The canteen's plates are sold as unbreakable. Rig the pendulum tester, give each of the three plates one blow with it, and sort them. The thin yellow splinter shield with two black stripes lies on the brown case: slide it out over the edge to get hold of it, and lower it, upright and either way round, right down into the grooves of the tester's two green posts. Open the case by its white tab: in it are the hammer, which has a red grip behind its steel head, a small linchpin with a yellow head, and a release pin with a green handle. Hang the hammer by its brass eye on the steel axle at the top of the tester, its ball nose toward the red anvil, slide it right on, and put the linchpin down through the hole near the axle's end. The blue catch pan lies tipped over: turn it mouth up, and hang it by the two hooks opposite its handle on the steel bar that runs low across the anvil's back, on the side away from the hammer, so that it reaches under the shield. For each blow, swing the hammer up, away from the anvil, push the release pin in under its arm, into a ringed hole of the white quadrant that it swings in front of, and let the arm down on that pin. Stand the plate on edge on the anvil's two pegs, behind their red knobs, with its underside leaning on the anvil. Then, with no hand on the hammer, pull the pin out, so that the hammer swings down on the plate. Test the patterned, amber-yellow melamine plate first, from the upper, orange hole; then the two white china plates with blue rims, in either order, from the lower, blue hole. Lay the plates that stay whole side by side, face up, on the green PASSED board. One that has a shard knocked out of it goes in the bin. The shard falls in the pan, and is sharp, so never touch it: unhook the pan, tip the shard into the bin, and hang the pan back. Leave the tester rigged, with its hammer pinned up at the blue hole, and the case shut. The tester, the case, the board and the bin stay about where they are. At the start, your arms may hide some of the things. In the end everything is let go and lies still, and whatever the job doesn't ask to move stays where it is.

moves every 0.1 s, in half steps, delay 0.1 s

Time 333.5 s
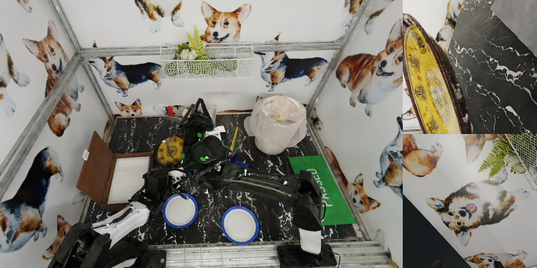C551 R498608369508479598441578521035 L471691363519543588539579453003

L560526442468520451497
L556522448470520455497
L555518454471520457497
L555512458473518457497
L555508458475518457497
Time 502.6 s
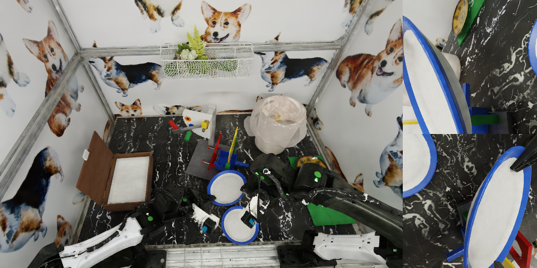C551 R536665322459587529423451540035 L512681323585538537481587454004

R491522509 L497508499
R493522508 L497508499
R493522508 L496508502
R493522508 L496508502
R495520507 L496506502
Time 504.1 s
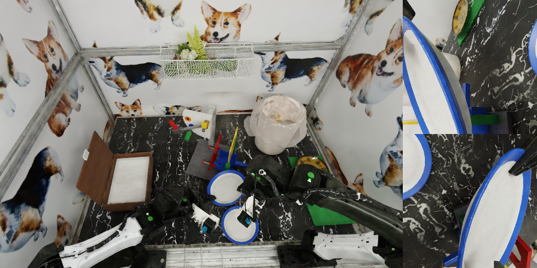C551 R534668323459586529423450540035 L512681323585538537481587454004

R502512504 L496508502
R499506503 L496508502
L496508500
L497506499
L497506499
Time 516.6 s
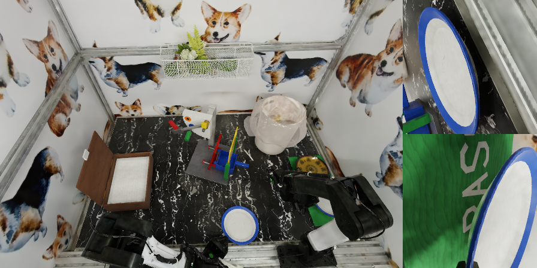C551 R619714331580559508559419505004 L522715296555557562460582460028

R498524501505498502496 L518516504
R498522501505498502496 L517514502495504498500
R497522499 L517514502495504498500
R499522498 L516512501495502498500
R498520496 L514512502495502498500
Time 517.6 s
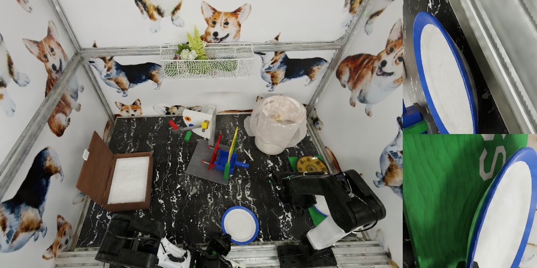C551 R618718332580560510560420502004 L525718298556556561461583460028

R499508494 L505506497
R501506493 L505506497
R501506493 L504506498
R501506493 L503508496
R499506494 L503508496
R501506493 L504506495
R499506494 L504506495
R499506494 L505506497
R500508491 L507508501
R500508491 L509508504
R500508491 L513510507
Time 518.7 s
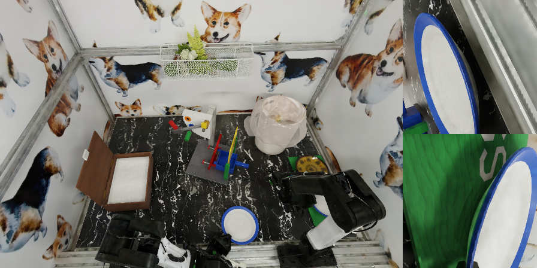C551 R618718332580560510560420503004 L525718299556556561461583459028

R500510491 L515508508
R500508491501498502518 L517506507
R500508491501498502518 L521504505
R498508492501498502515 L523502506
R497508495 L527502504496504497500
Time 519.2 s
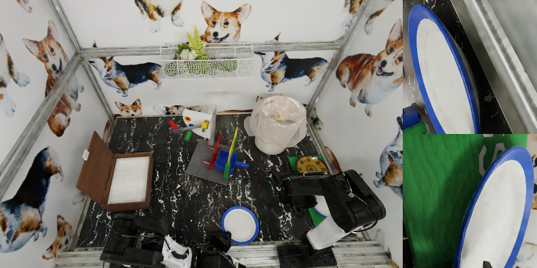C551 R619718332581558510559419503021 L525720301554557562460582459028

R497510495 L526498502495504496500
R496510493 L524496499495504496500
R495510494 L521494496495504496500
R495510494 L520496494495502496500
R487510493 L520496494495502496500
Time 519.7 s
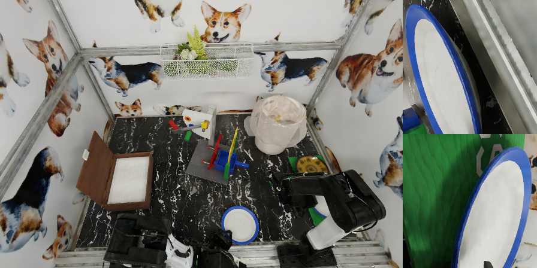C551 R619718332581558510558419503022 L526720302554557562460582460028

R478510491 L518496495495502496500
R468504490 L516496496494502497500
R460500489 L516498496494502497500
R460494489498502505500 L516498496494502497500
R467494484499506507500 L516496496494502497500
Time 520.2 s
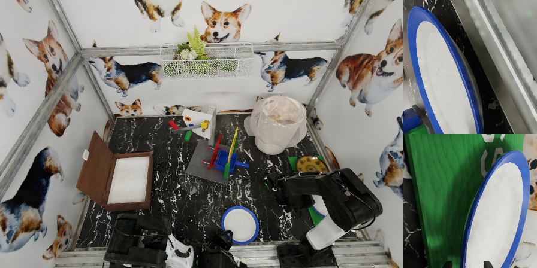C551 R615716333581557513557418502022 L526720302555557562460582460028

R471498479495506507500 L516498496494502497500
R476502476493506508500 L515498494494502497500
R478504475493506508500 L515498494494502497500
R479504477494506510500 L516498496494502497500
R477504478494506510500 L516498496494502497500
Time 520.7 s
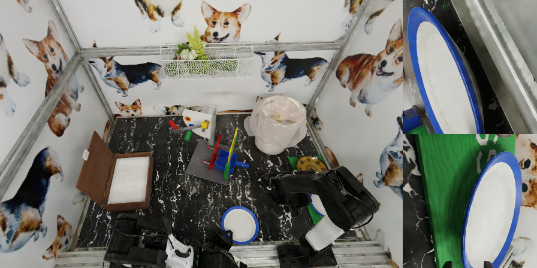C551 R611714332582556513556417501022 L527720302555557562460582460028

R476504479494504510500 L515498494494502497500
R479506482493504508500 L516498496495502496500
R485510481493504508500 L516498496495502496500
R490512480493504508500 L516498496494502497500
R490514480491504509500 L515498494494502497500
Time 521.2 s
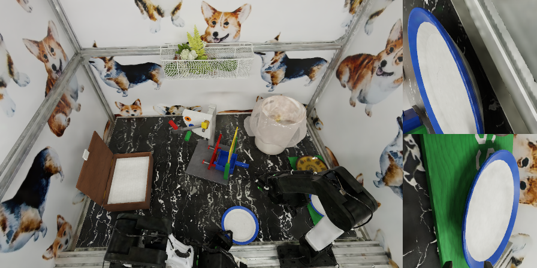C551 R609712332582556513557418500022 L527720302555557562460582460028

R489514483491504509500 L515498494494502497500
R489514483493504508500 L515498494494502497500
R489514483493504508500 L513498495494502497500
R489514483493504508500 L514498497494502497500
R490514485493502508500 L512498496
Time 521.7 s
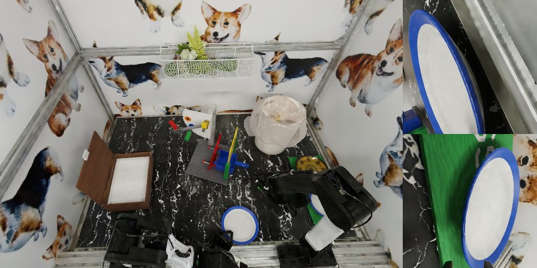C551 R610712332582556513556417500022 L527720302555557561460582460028

R490514485493502508500 L510498497
R490514485493502508500 L510498497
R490514485493502508500 L510498497
R490514485493502508500 L510498497
R490514485493502508500 L510498497
R491512487493502508500 L510498497
R494510488494502505500 L506500499
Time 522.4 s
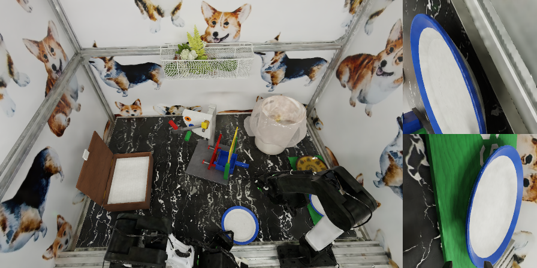C551 R608713331580558512558419501022 L528720301556557560461582459028

R497506490
R499504494
R501502493
R502502495
R502502495
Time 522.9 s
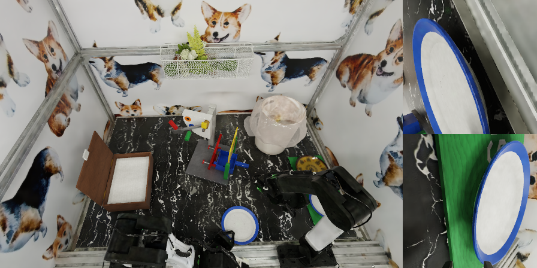C551 R608714330580559511560420502022 L528720301556557560461582458028

R502502495
R502502495
R502502495
R502502495
R502502495
R503502496
R503500496
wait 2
L503502501
L505502504
L504502503502500499472
L505498502502500499472
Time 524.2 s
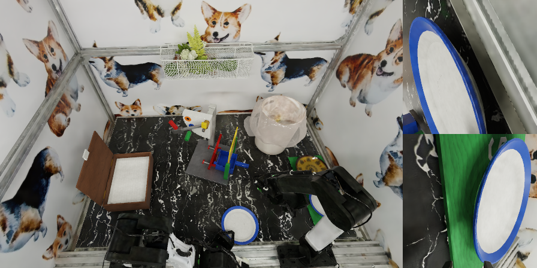C551 R608714330580560510560420502022 L528721302555558560460581458010

L504496500501502497489
L506492499
L507490501
L507490501
L505480502
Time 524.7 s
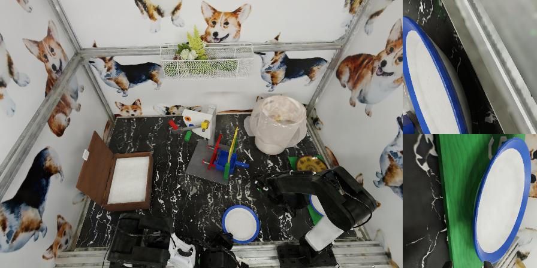C551 R608714330580559510560420502022 L528721302555559559459581457004

L505470502
L505462502
L510452502503500494496
L512456501503500492496
L512464501503500492496
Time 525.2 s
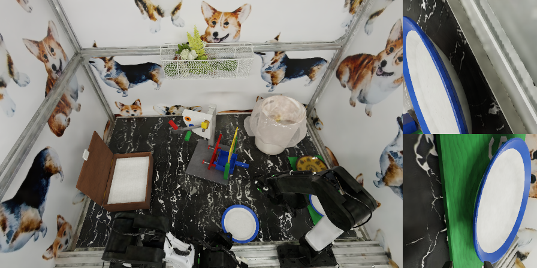C551 R608714330580559510560420503022 L528719302555560559458580457004

L508474503503500494496
L508476503503500494496
L510474502503500492496
L512474501503500492496
L512474501503500492496
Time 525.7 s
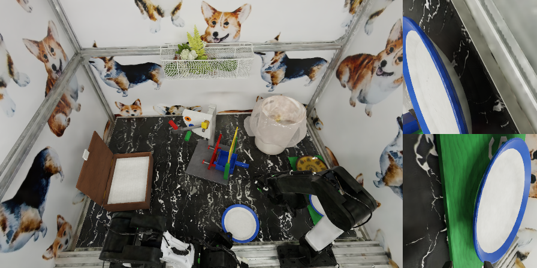C551 R608714330580559510560420503022 L527719302554560559457580457004

L513472502503500489496
L513472502503500489496
L514472502503500489496
L514472502503500489496
L514472502503500489496
L514472502503500489496
R489494506507502505500 L514458502503500489496
R481488512514502511500 L513444502503500489496
R465478523526504520500 L505434504499498489496
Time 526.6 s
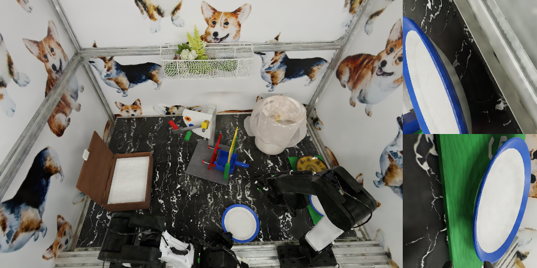C551 R608714330579560510560420502022 L528716302555559559459581458004

R450468533537506528500 L493436508496494493496
R437460539543508534500 L468460517485488492496
R434458539543510536500 L451480523474482489496
R434456534543512539507 L440494524465480484496
R434454530543512539507 L434506521460480480496
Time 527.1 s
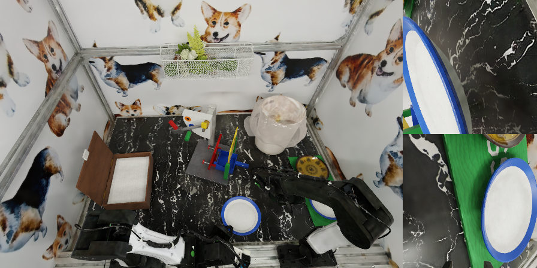C551 R599707335568569523573434484025 L525704306557557558472581448004

R432452531542512541500 L441508517458480476496
R431450531543512543500 L449504515458482472496
R431448531542512546500 L456498516459482469496
R428446531542510546500 L459494517460482467496
R426444532543510548505 L461492520460482467496
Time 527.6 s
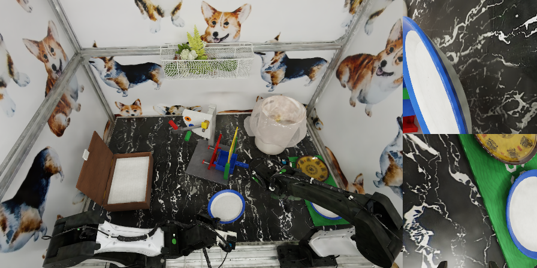C551 R588698339552576538585458468028 L514702312560559554496570428004

R424442532543510548505 L460492523460482467496
R424440535542512550500 L459490526461482468496
R420436537543512552500 L459490526463482467496
R419434540546512553500 L459490526463482467496
R417430541546510555500 L458492524463482467496
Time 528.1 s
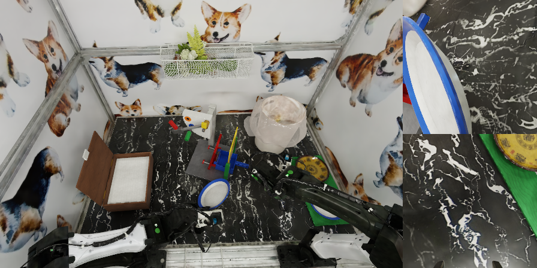C551 R577689342536577552590486459033 L505696322563555555526552418004

R417428543546512557500 L463490524463484467496
R413424545546512557500 L469488523464486465496
R411420546547512559506 L480490517468490465496
R411418546548512558506 L489486514473494465496
R416412546548512558500 L501480515480498465496
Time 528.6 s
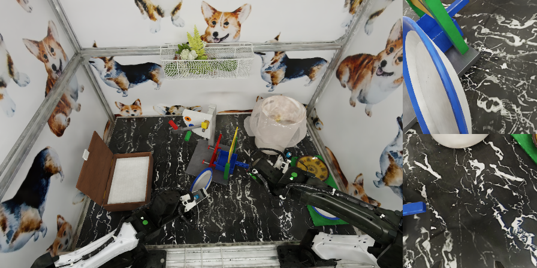C551 R565680346519573566588518455038 L496692330564552556549529417004

R417404548551514559500 L506474520483498464496
R418398550551516559500 L514470522490500464496
R419396549552516561500 L518466522495502464496
R419396549552518561505 L520464521500504466496
R420398546549518560505 L522464520503504467496
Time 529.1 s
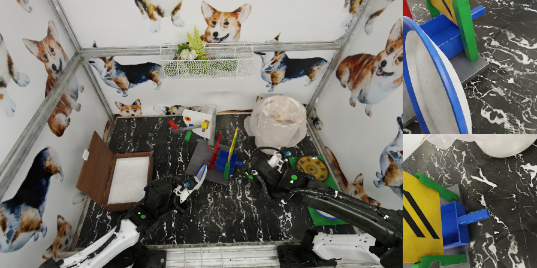C551 R552670352505560580576550458040 L495690336569546556558512419004

R419396544549518560505 L521468518504504469496
R423392542548518563500 L520470517503506471496
R425390539548520563500 L517470516505506475496
R427388538548520565500 L517468516507506474496
R426386536546520566500 L518470513508508476496
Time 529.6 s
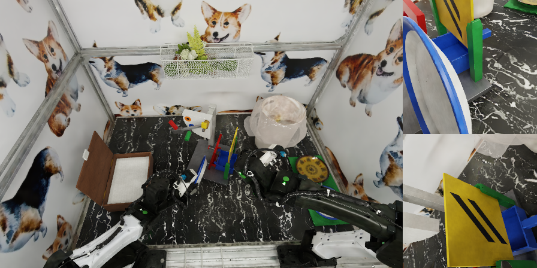C551 R540659357498542591557575467045 L496687341573537557560503420004

R429386532544520567500 L517470511508508476496
R432384529542518568500 L513476504509508482496
R434384525542518568500 L512480498509508486496
R438386523540518569500 L511484494509506491496
R439388521538516568500 L508490494505506493496
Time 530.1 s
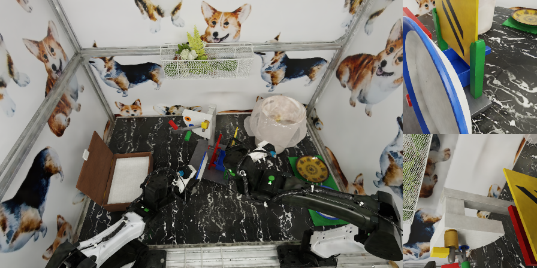C551 R528647362496523597531593479045 L498684343576530557560500420004

R442390519535514567500 L506494495504506495496
R445392515532512567500 L508494494504506495496
R447392512531512565500 L508496494504506495496
R447396512530510566500 L506496495504506495496
R449398511530508566500 L506496495504506495496
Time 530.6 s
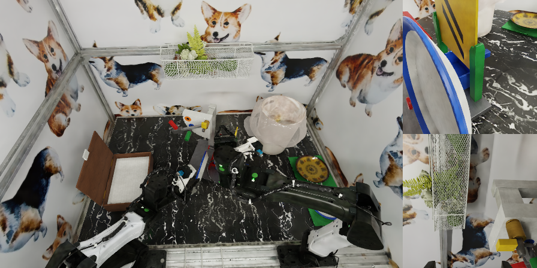C551 R516635365499507600503600493045 L498684343577529557560500420004

R449402511529506564500 L505496493504506495496
R450404508527506565500 L505496493503506496496
R451404505527504565500 L505498493503506496496
R454408503526502563500 L505496493503504496496
R461416502525502557500 L506496495503504496496
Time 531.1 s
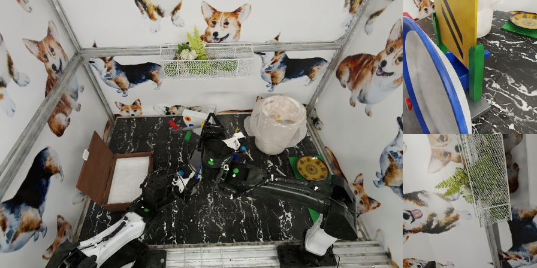C551 R506622368502494600473596507045 L498684343577529557560499420004

R473430500522500547500 L506496495504504498496
R477438499519500542500 L506496495505504497496
R482444496518498538500 L506496495505506497496
R479446495517498536500 L506496495505504497496
R481454494514498531500 L506496495505504497496
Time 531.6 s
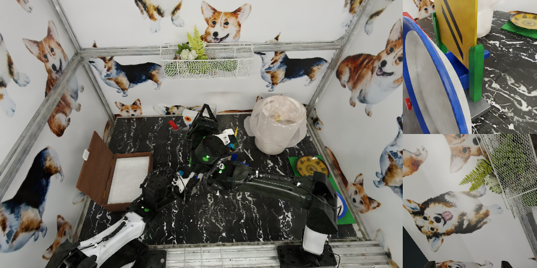C551 R502615370506486599455588515045 L498684343577529557560499420004

R483460493514498527500 L505496493504504498496
R486464494513498525500 L504496495505504497496
R486466494513496525500 L506496495505504497496
R483464493513496525500 L506496495505504497496
R485468492511496521500 L506496495504504498496
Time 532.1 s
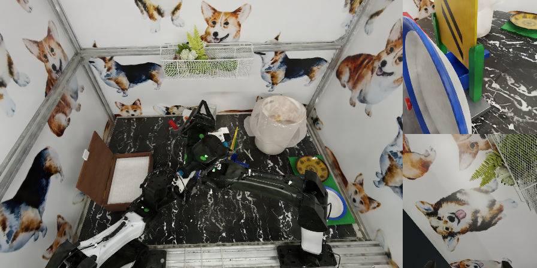C551 R500612370508483598446582519045 L498684343577529557560499420004

R489472492509496518500 L504496495504504498496
R494478492506496512500 L504496495505504497496
R494480492508496512500 L506496495505504497496
R494480492508496512500 L506496495504504498496
R494480492507496510500 L506496495505504497496
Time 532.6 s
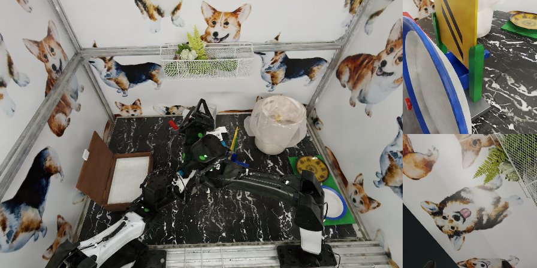C551 R499610370509482598444580520045 L498684343577529557560499420004

R492482493507496510500 L504496495505504497496
R492484493506496508500 L504496495505504497496
R492484493506496508500 L506496495504504498496
R492484493506496508500 L506496495504504498496
R492484493506496508500 L506496495504504498496
R492484493506496508500 L504496495505504497496
R492484493506496508500 L504496495505504497496
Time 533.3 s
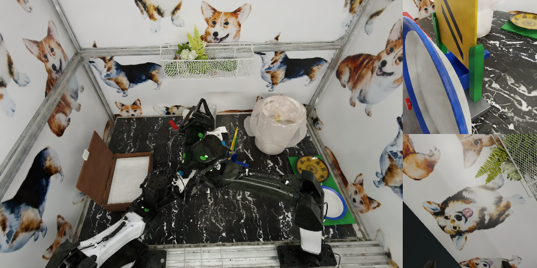C551 R499610370509481598442579521045 L498684343577529557560499420004

R493488495505498506500 L504496495504504498496
R495492498 L506498495504504498496
R496494500 L506498495504504498496
R497496499 L504496495504504498496
R497494499 L504498495504504498496
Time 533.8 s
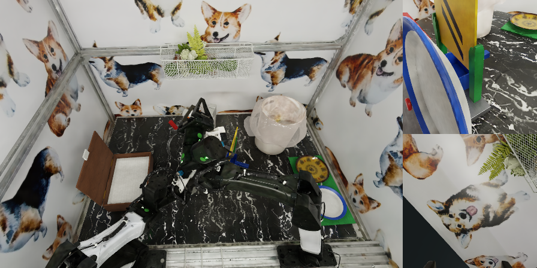C551 R498609370509480597441577522045 L498683343577529557560499420004

R497496499 L504496495504504498496
R497496499 L506498495504504498496
R496496500 L504498495504504498496
R496496500 L504498495504504498496
R496496500 L504498495504504498496
R496498500 L506496495504504498496
R496498500 L506496495504504498496
R496498500 L504498495504504498496
R496498500 L503498496
R496498500 L507494505
L514492513504506500496
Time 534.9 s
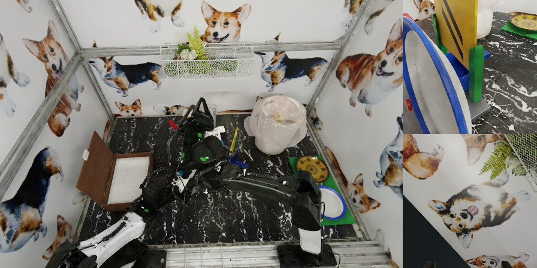C551 R498608370510480597440577522045 L498683343577529557560499420004

L519488528504506503496
L523476540507506501496
L527466556508506498496
L529470564508504498496
L528474567506504499496
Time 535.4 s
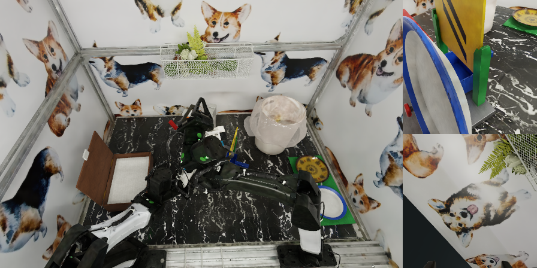C551 R498608370509479597440577522045 L501685350577533555559498419004

L530474566506504499496
L528474562507504496496
L527476560507504496496
L525482557505504497496
L522482552505504497496
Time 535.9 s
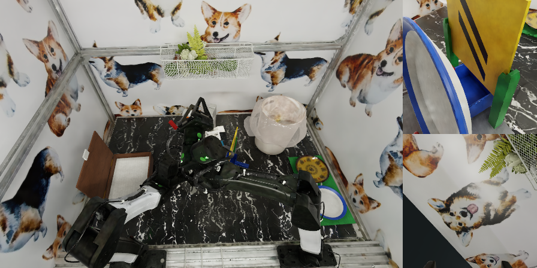C551 R498608370509479597440577522045 L506685362576535555559497419004

L518480543508504498496
L513488534508504498496
L512492528510504497496
L510496524510504497496
L508492520510504497496
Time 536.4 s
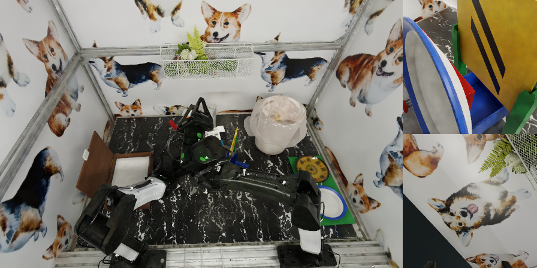C551 R498608370509479597440577522045 L508686368576535555559497419004

L508488520512504496496
L508486520513504495496
L509490522513504495496
L508490520513506495496
L508486516512504496496
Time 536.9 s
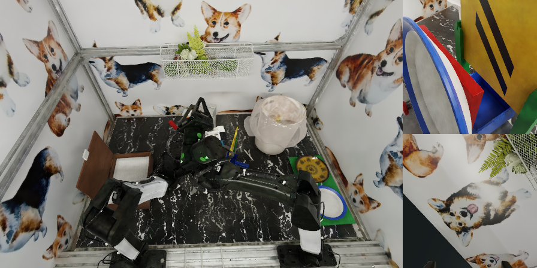C551 R498608370509479597440577522045 L508689370576534555559498419004

L506480512512504496496
L507478510512504496496
L506480508510504497496
L506482508510504497496
L506484508508504498496
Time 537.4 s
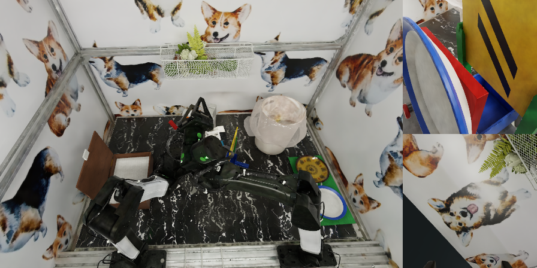C551 R498608370509479597440577522045 L509688371577532555559498419004

L506484508508504498496
L505486506508504498496
L505486506508504498496
L505486506508504498496
L505486506506504499496
L505486506506504499496
L505488506505504497496
